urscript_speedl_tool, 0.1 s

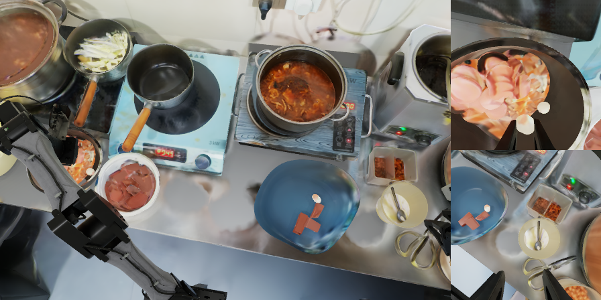R 449 765 105, -23 83 51, 91 0 41, 44. L -410 908 291, 2 99 15, 100 -1 -5, 19. Camera 1018, 0 95 32, 100 0 0

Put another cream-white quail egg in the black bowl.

speedl(in_tool([0.000, 0.000, 0.000, 0.00, 0.00, 0.00]), a=5) # right
rq_move(133) # right
speedl(in_tool([-0.008, 0.003, 0.029, 0.00, 0.00, 0.00]), a=5) # left
rq_move(209) # left
